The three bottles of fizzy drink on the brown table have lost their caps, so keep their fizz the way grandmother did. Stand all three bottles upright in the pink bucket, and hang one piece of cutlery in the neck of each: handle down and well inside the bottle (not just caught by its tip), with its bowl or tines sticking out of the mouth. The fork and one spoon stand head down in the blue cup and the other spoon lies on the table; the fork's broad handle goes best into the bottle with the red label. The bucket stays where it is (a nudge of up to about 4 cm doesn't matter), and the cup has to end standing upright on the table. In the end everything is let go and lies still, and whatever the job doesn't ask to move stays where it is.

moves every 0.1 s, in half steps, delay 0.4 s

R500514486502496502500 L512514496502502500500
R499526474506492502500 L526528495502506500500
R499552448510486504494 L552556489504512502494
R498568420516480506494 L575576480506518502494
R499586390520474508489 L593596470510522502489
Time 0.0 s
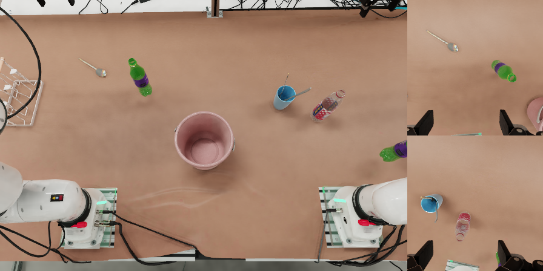C571 R623646392503599486597500525088e638589284 L389640397505599489600494496088e380592290

R499596368524470509494 L599608458510524504495
R499604354526468509489 L599612450512526504490
R502610350526468509494 L597614448512526506494
R501606356526468509490 L591610452514526506490
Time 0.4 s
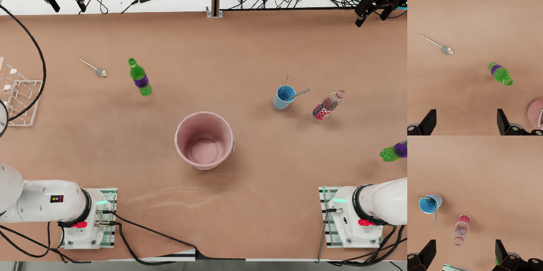C571 R623656388501600491595502532082e640587275 L399650398505599490599494489082e382591288

R503602366526470509500 L585606456514526506495
R503590390524474509493 L565596462512524506492
R502580412522478507500 L549586467510520508500
R501562442516484504500 L523566477508514506500
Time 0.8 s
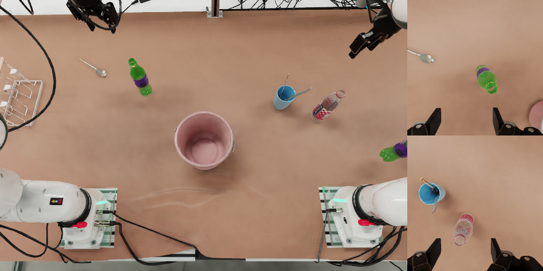C571 R622672370497600500589503546071e646586254 L417668394504600494597495477072e385590283

R501550466512490502500 L506552486508508506500
R500526484508494502500 L494528494506504504500
R502510494506496500500 L490512498506504504500
R504496498506496500500 L490502498504504504500
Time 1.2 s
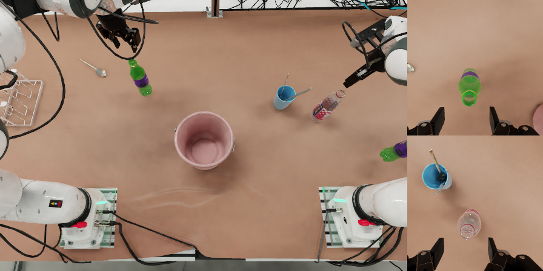C571 R621686356493599508583501555064e650589239 L429683390502600497594497467064e387589282

R504492500506496500500 L490498500504504504500
R504492500506496500500 L490498498504504504500
R504492498506496500500 L490498498504504504500
R504492496 L492498498504502504500
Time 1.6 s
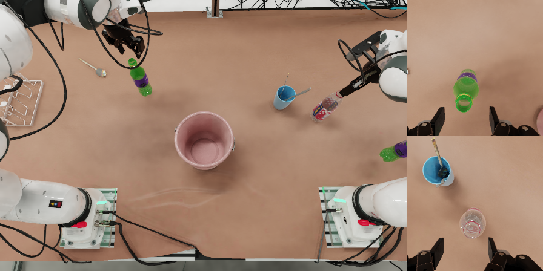C571 R621691354493599509583501556064e651590236 L429686389502600498594497466064e387589282

R504494494 L494496496
R502496494 L496496494
R500498496 L498496494
L498498496
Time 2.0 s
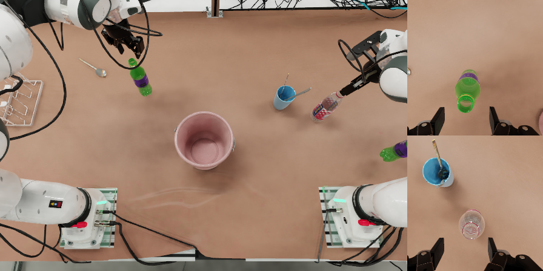C571 R621690355492599510582500557064e652590235 L428687390501600499594499465064e387589281

hold
hold
hold
hold
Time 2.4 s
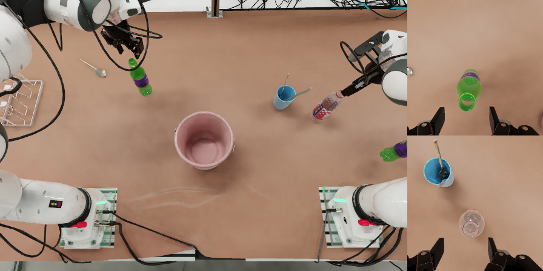C571 R622690354492599512582500558064e652591233 L428686389500600500594500465064e387589280

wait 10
R502518508
R502534512
R502546514
R502550510
R502540506
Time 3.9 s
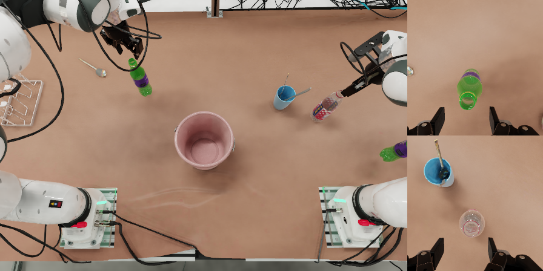C571 R621690354492599512582499558064e652591234 L427686389500600500594500465064e387589280

R502532502
R502526502
R502522500
R502518498
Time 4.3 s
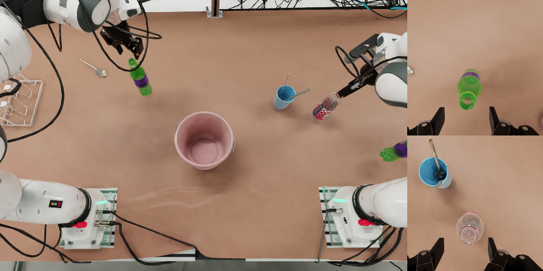C571 R621696356493599512582499557064e651589238 L427686389500600500594500465064e387589280

R500518498
R500520498
R500522498
R500520498
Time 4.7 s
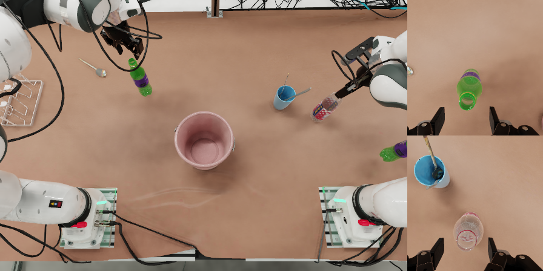C571 R621699357493599512582499557064e650588241 L428686389500600500594500465064e387589280

R500514498
R500510498
R500506496
R500504496
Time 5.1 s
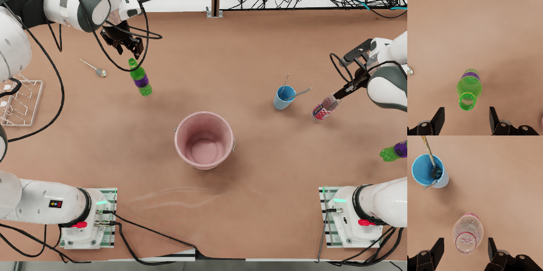C571 R621702357493599512582499557064e650588242 L428686389500600500594500465064e387589280

R500502496
R500502496
R498502496
R498502496
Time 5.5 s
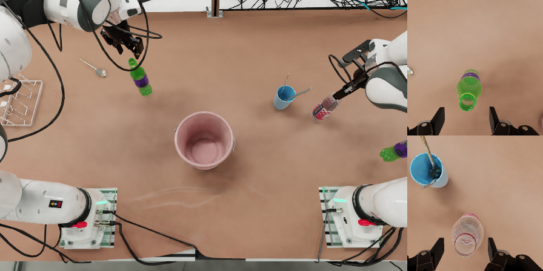C571 R621702357493599512582499557064e650588243 L428686389500600500594500465064e387589280

hold
hold
hold
hold
hold
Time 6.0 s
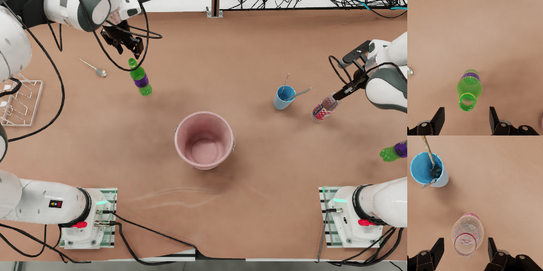C571 R621703357493599511582499558064e650588243 L428686389500600500594500465064e387589280

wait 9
R500498500500500502460
R500498498500500502460
R498500498500500502460
R498500498498500500460
R498500498498500500467
R498500498498500500473
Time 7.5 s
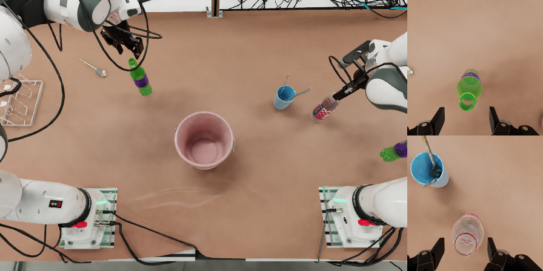C571 R621703357492599512582499558047e650588243 L428686389500600500594500465064e387589280

R498500498498500500473
R498500498498500500473
hold
hold
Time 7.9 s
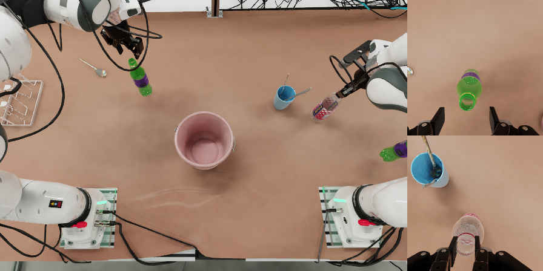C571 R621703357492599512582500558027e650588243 L428686389500600500594500465064e387589280

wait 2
R498478498
R498456498
R500416500
R500378508
R494354506508502500490
R486344500510502500490
R467360475510500500490
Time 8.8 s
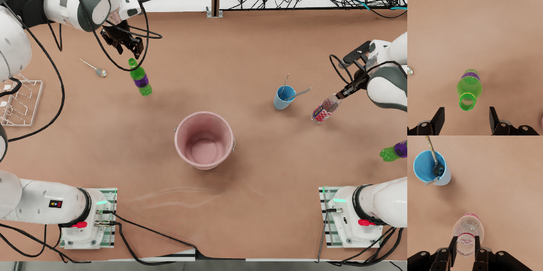C571 R621701355492599508581502558027e651588241 L428686389500600500594500465064e387589280

R451378455508502498490
R432394430506502498490
R420404414506502496490
R414406406508502498490
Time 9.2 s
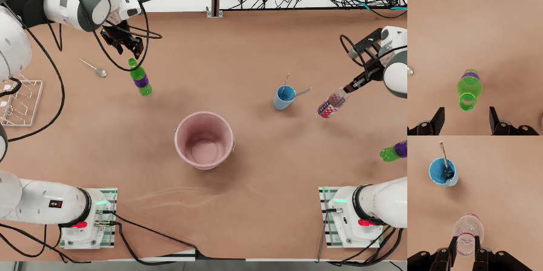C571 R619683353491599508580503560027e653591233 L428686389500600500594500465064e387589280

R412404404510502498490
R408404408510502498490
R404406414510504498490
R392412425508504498490
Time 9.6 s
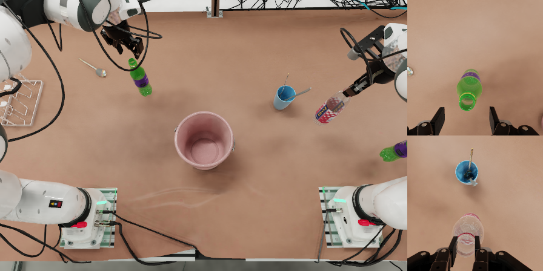C571 R606671338491599507578503563027e657597223 L428686389500600500594500465064e387589280

R382418435508504500490
R367428453506504500490
R357434467506504500490
R344446484504502498490
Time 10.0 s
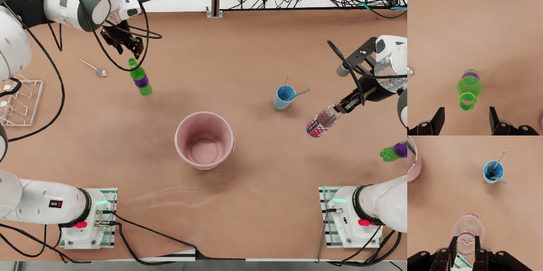C571 R590660321491599508576502565027e661602216 L428686389500600500594500465064e387589280

R334456500
R321466520500502498490
R313474536
R305478545498502502490
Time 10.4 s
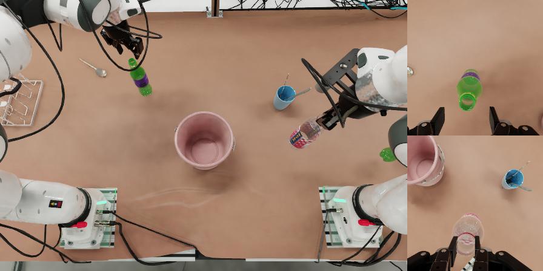C571 R571653309490599511574500567027e659601217 L428686389500600500594500465064e387589280

R305480549
R307478555500502504490
R309476559
R309476559504502502490
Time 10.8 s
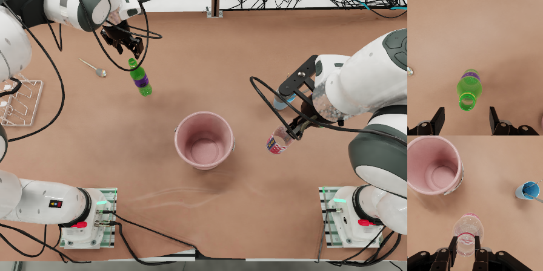C571 R548651305492599510572499570027e650593228 L428686389500600500594500465064e387589280

R305476557504502504490
R307476555504502504490
R311478556502502506490
R335480552498504506490
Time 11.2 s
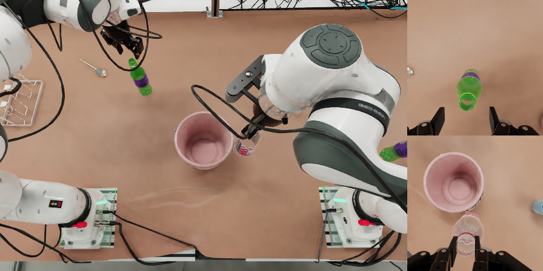C571 R523651305492599509570499571027e635588246 L428686389500600500594500465064e387589280

R355484549496506506490
R391496545496508506490
R421506542500508506490
R451502541502508506490
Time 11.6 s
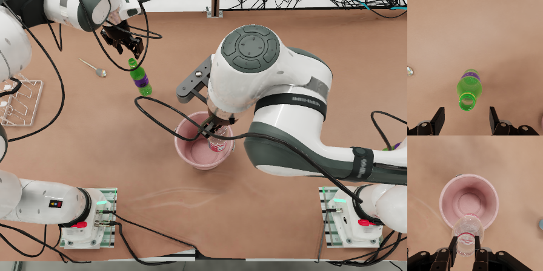C571 R499651307493599511567497574027e621589267 L428686389500600500594500465064e387589280

R471494539506510504490
R479484538506510506490
R481480538508510506490
R481482538508510506490
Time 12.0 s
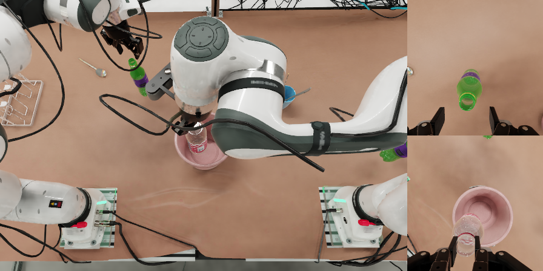C571 R488654308492599506566501575027e611593280 L428686389500600500594500465064e387589280

R483484538508510504490
R483488532506508504490
R486494520
R490500510
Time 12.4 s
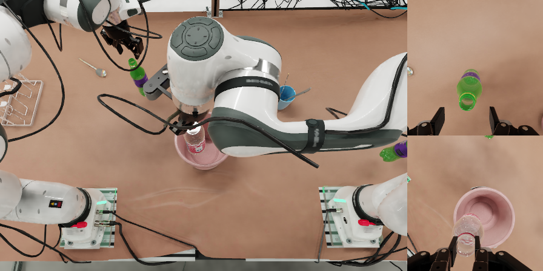C571 R487653309492599507567500574027e610594281 L428686389500600500594500465064e387589280

R494504502
R498504498
hold
R502498498
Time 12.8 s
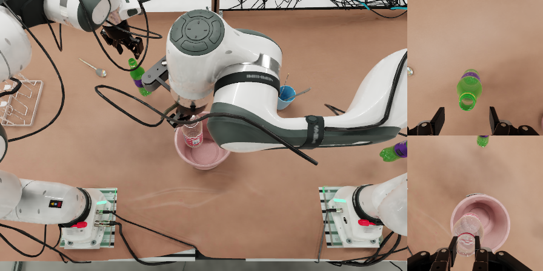C571 R485651313490599510570500572027e609595282 L428686389500600500594500465064e387589280

R502496498
R504498500
R504498500
R504500500
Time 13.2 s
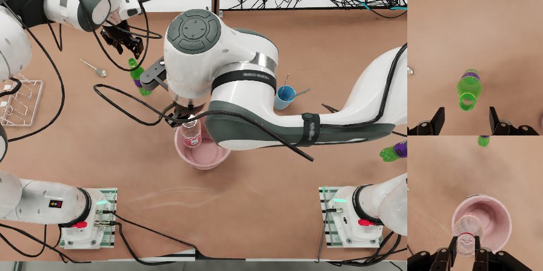C571 R485652313490599510570500572027e609595283 L428686389500600500594500465064e387589280

R504500502
R510520502 L500516500
R514540502 L498532500
R520566502 L498544500
R522586505 L498554502
R522598505 L498556506
R524602505 L498556506
R522570505 L500542506
R522564505 L500538506
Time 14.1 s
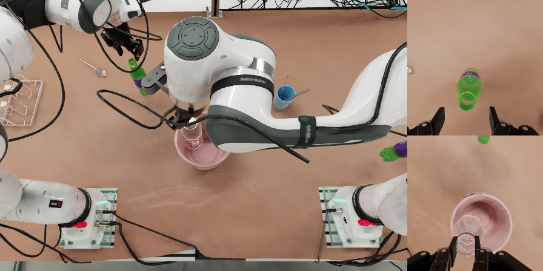C571 R485658313491599509569499572027e609595283 L427689388500600499594500465064e387589281

R520562506 L500536506
R518566506 L500530508
R518570506 L500524506
R516572506 L500518506
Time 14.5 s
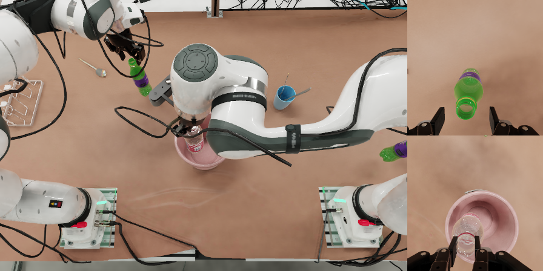C571 R486672313492599509569499573027e610595284 L427695388500600498594500465064e387590283

R512572508 L500514506
R506570506 L500512506
R500568502 L500512506
R496552502 L500512504
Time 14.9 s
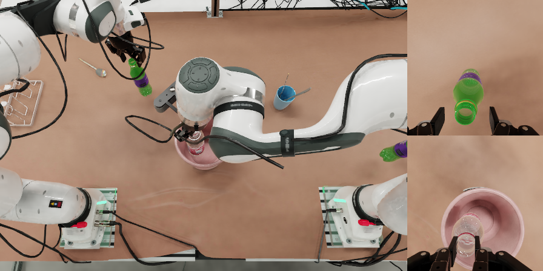C571 R487682312491599508569500572027e610595285 L427697388500600498594500465064e387590283

R492546498 L500510504
R488540498 L500506502
R488536498
R490534498
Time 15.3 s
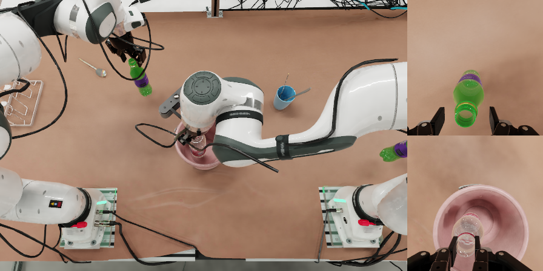C571 R488690313492599510569499572027e609596286 L427698388500600500594500465064e387590284

R492532500
R492530500
R492528500
R492528500
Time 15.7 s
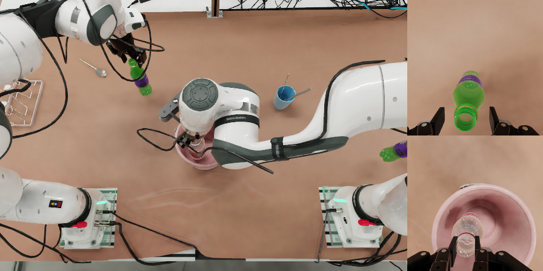C571 R487695312492599510569499572027e607597287 L427699389500600500594500465064e387590284

R494526500
R496520500
R496516500
R498512502
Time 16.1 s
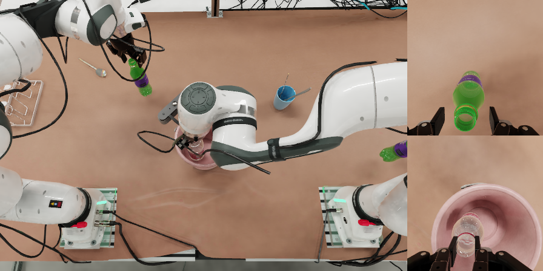C571 R486698312492599510569499572027e606598288 L427699389500600500594500465064e387590284

R498510502
R498510502
R498510502
R500510500
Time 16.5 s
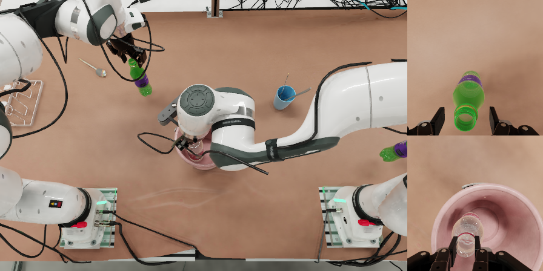C571 R485699311492599509569499572027e605599289 L427699389500600500594500465064e387590284

R502508500
R504504500
hold
R502496500
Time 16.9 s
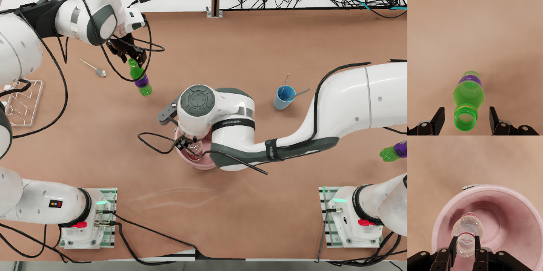C571 R485700312490599510570500572027e605599289 L427699389500600500594500465064e387590284

R502494500
R502496500
R502500500 L498498500500500500460
R502504500 L498498500500500500460
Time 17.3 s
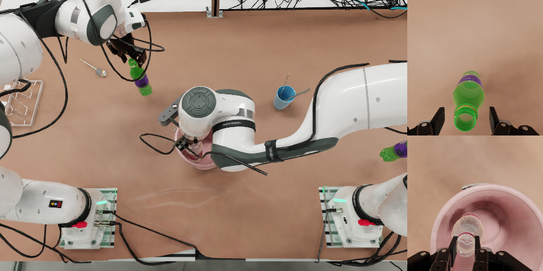C571 R485701312490599510570500572027e605599289 L427699389500600500594500465064e387590284

R502504500500500500527 L498498500500500500460
R502504500500500500527 L498498500500500500460
R502502500500500500527 L500498498500500500468
R504504500500500498519 L500498498500500500467
R508508500500500498508 L500498498500500500467
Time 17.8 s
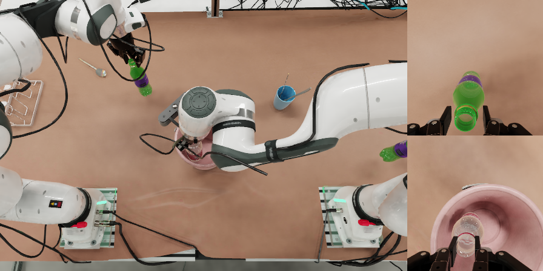C571 R485701312490599510570500572027e605599289 L427699389500600500594500465033e387590284

R508510500
R508512498
R508510498
R506508498
